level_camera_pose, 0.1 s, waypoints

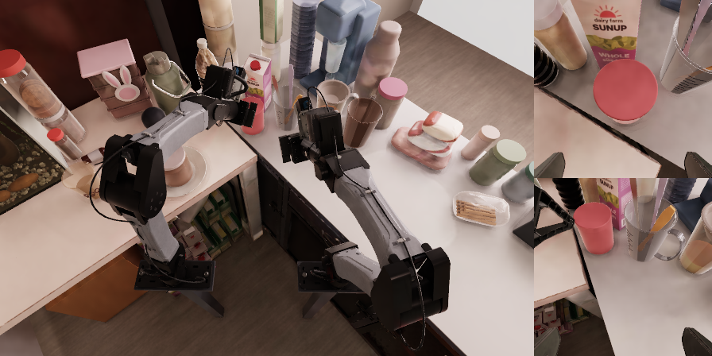R 77 643 500, -24 60 76, 95 0 30, 92. L -93 684 640, 24 72 65, 93 1 -36, 91. Camera 849, -1 86 51, 100 1 0
R519661375476560576595500530092 L477671410524572565593501464091

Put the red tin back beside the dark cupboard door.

R519661375476561576595500530092 L477671409525573564593501464092
